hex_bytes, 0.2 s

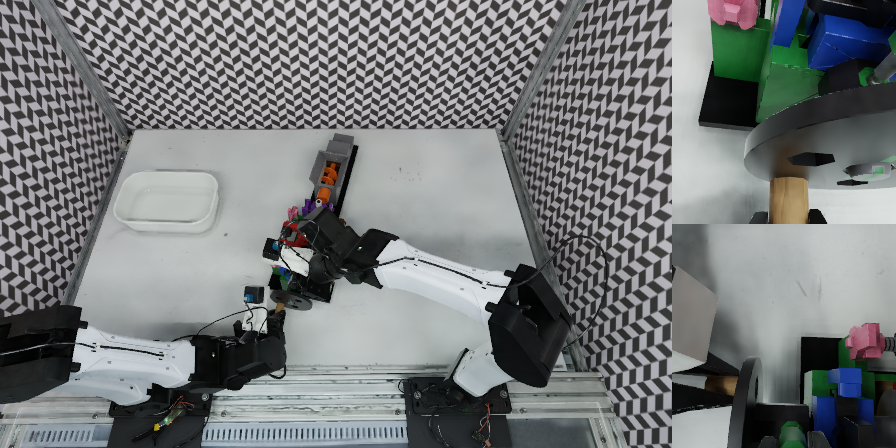R -77 747 324, -60 79 12, 18 -2 98, 12. L -119 832 275, 32 55 77, 94 -25 -21, 17. Camera 880, 1 85 52, 100 -1 0

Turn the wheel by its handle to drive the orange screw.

8008028057FE801801FFF800800800800800800FFF
